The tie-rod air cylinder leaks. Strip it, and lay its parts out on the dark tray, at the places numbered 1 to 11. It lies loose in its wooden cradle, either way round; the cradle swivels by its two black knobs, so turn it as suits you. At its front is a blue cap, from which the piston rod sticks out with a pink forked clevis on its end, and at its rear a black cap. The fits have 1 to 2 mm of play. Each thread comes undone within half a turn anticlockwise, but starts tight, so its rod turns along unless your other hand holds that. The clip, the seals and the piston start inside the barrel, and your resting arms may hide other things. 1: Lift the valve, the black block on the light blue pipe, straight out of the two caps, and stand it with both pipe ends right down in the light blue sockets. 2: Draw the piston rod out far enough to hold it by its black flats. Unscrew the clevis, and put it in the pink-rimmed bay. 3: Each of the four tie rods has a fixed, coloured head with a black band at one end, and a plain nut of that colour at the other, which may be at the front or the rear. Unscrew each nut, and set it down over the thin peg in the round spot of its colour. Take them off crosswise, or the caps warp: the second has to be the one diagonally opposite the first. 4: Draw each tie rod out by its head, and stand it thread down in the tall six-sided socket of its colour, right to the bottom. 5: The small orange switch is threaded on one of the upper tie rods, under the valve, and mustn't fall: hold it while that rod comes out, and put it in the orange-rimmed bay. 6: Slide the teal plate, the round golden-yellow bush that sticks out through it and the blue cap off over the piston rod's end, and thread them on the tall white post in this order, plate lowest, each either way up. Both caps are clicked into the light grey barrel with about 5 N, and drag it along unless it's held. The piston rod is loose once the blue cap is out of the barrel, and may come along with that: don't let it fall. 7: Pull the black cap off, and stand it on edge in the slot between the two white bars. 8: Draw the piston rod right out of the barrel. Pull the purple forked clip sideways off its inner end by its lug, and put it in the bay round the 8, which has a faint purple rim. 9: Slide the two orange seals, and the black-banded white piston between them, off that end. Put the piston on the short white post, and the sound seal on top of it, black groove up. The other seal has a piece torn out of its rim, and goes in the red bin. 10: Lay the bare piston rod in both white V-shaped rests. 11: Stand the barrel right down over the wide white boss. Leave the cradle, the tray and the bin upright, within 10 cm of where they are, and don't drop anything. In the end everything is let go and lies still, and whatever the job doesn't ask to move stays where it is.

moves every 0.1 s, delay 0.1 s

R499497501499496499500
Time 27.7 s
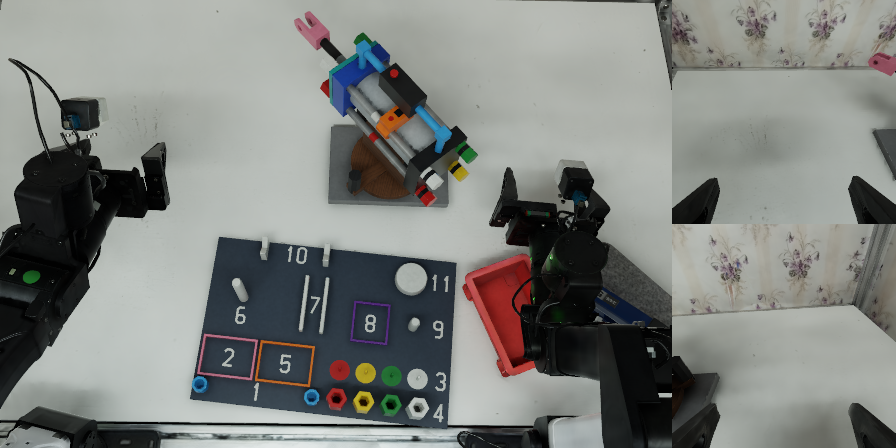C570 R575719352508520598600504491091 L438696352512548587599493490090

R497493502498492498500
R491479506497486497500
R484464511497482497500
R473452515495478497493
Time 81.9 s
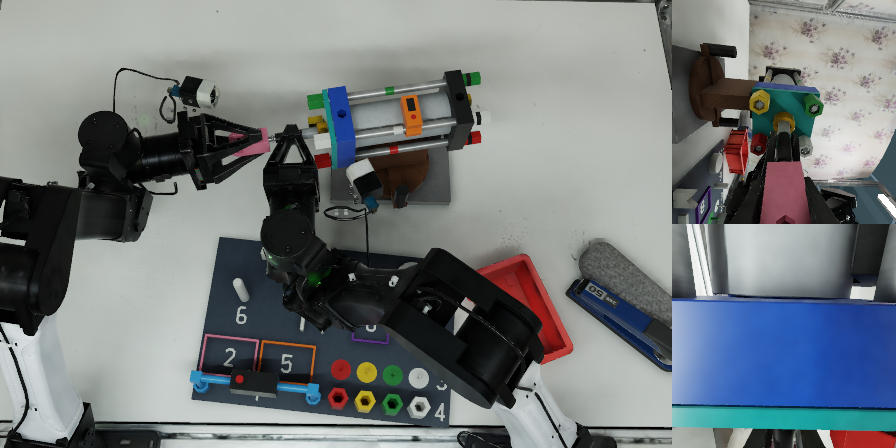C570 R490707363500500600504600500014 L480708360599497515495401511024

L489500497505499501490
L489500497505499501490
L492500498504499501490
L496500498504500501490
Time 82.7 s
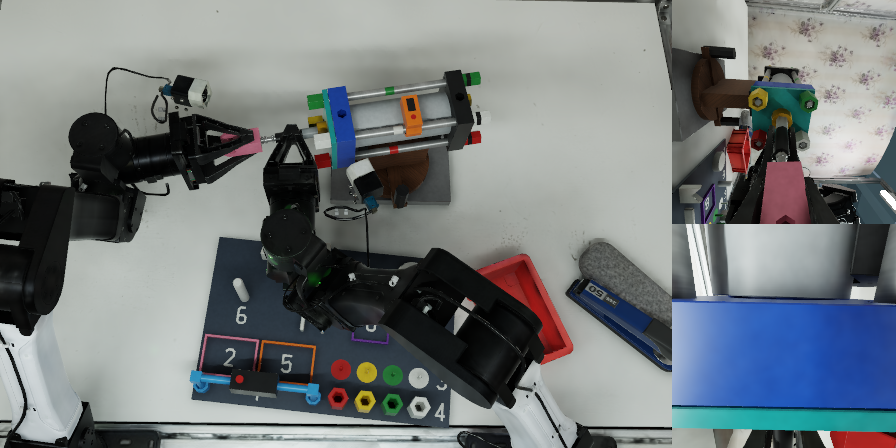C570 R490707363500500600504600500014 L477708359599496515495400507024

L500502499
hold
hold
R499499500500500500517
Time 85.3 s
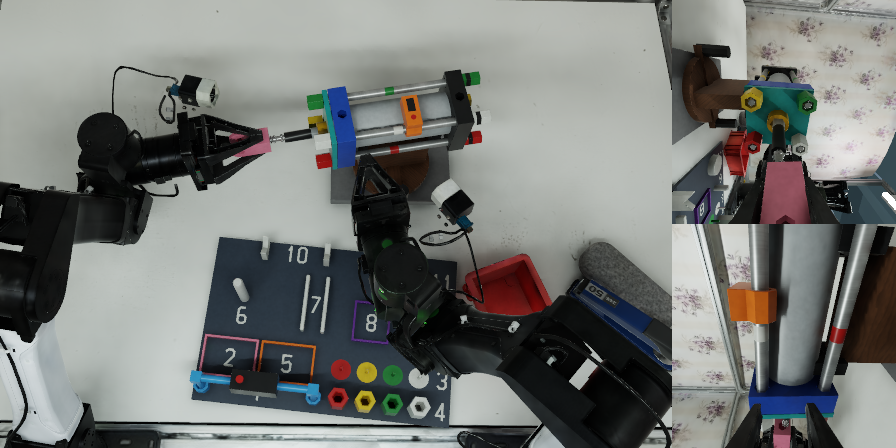C570 R514703349481505598506600496029 L481707359599497516495400507024

R530498497501486501500 L513499507
R524495498501488501500 L512499506
R520494498502486501506 L511500506
R521496499501485500506 L512501506
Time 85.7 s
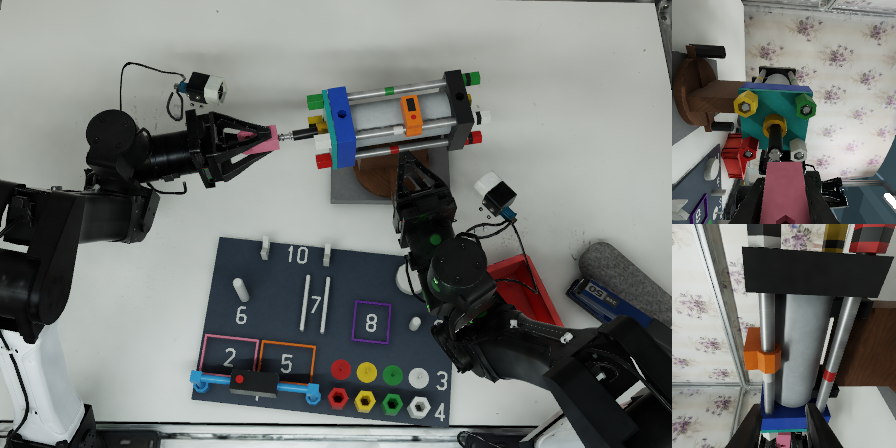C570 R526702350474504596505600497031 L483706359599496516495400507024

R529500500500485499500 L513502507
R521501499500487499500 L512502506
R516502499500484499500 L509503506
R517504501500483499500 L505505505
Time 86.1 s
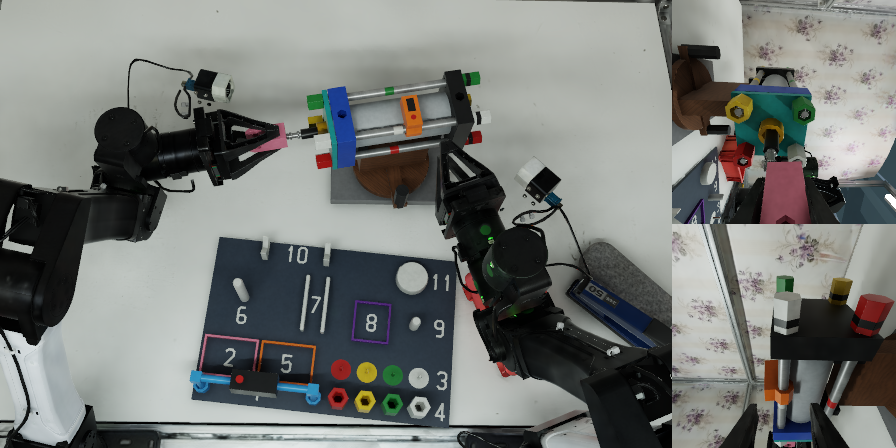C570 R539699352467502595504600499035 L486705360599496516495400506024

R527504504500483499500 L504505505
R518503501500485499500 L504505505
R511503505501481500500 L499505505
R510502512502479500500 L495505504
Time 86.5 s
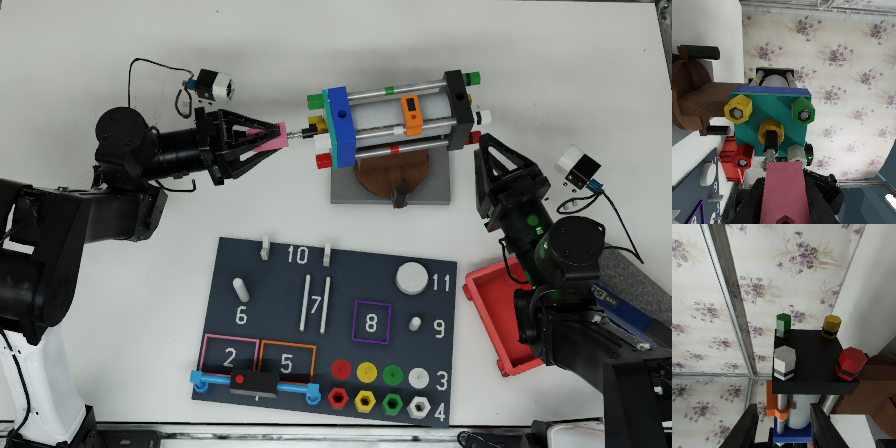C570 R551699354460502592504600499035 L486705360599496516495400506024

R520500520503479501500 L490505502
R513494513505483501500 L491505501
R501492516507480501500 L492508496497497504490
R495493523507477501500 L493511492496493507490
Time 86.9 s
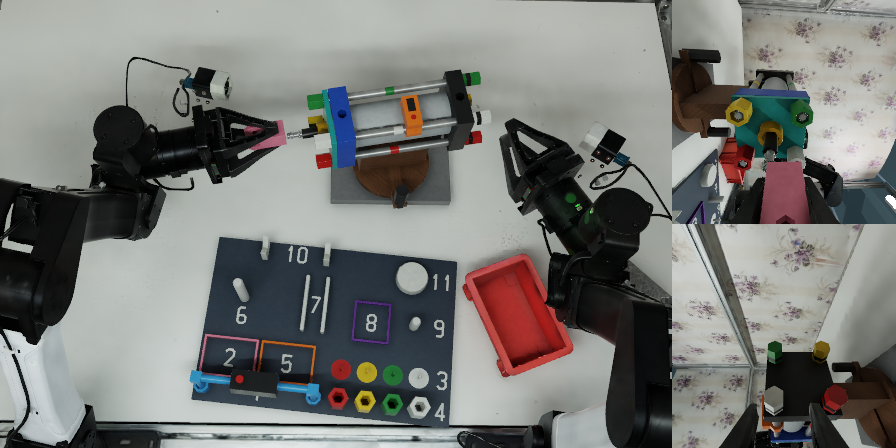C570 R560701360450503586503600499035 L485705360599496517495400506024

R496496521505482501500 L495509490496494506490
R491497520505483502500 L498507484496491510490
R479497517504482503500 L501511479496489514490
R479499515503485503500 L507519468493489519490
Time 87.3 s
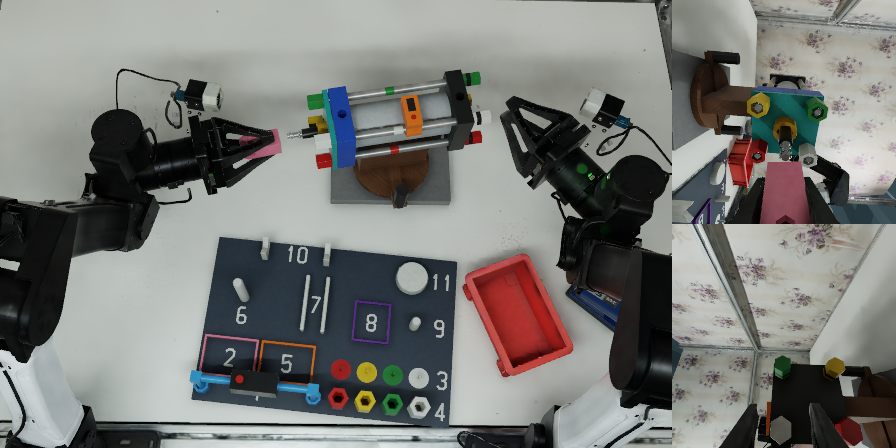C570 R560700368437498578502600504035 L484708358597505524502401510024

R484501507502489502500 L512523463492489522490
R490501498501494502500 L507523475493492517490
R494502498501496501500 L504528476492492520490
R495503500501497501500 L505531474490492522490
